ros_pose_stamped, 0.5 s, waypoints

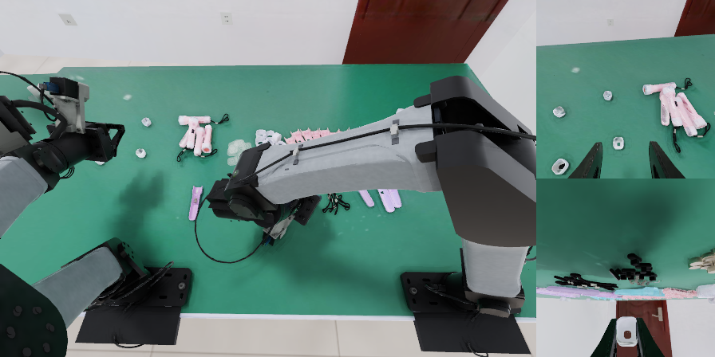R 195 -25 52, 56 -44 -70, 60 80 -2, 18. L 292 398 146, 88 -11 -45, -12 -99 0, 43. Camera -68 43 522, 53 3 -85, 2 -100 -2
right_pose: {position: {x: 0.1947, y: -0.0251, z: 0.0525}, orientation: {x: 0.288, y: 0.876, z: -0.129, w: 0.365}}
right_gripper: {position: 0.0182}
left_pose: {position: {x: 0.2924, y: 0.3978, z: 0.1461}, orientation: {x: 0.851, y: -0.051, z: 0.521, w: 0.032}}
left_gripper: {position: 0.0428}

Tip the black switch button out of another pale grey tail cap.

right_pose: {position: {x: 0.1979, y: -0.0226, z: 0.0633}, orientation: {x: 0.259, y: 0.864, z: -0.129, w: 0.411}}
right_gripper: {position: 0.0152}
left_pose: {position: {x: 0.2921, y: 0.3973, z: 0.1460}, orientation: {x: 0.850, y: -0.050, z: 0.523, w: 0.035}}
left_gripper: {position: 0.0425}
